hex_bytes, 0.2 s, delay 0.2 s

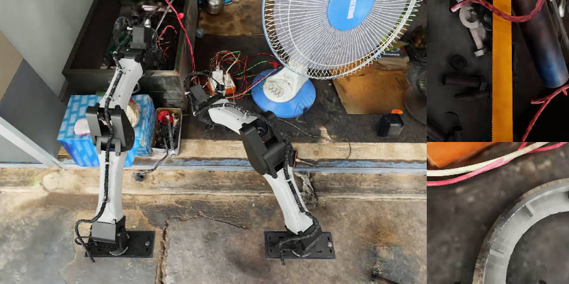R -2 836 584, 18 82 54, 95 -1 -30, 52. L -230 721 757, 8 73 67, 28 -66 69, 12. Camera 855, -2 87 49, 100 2 0

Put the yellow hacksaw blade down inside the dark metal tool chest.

7F57FC8027EA7F37F57387FD8068007FC7F6804A65
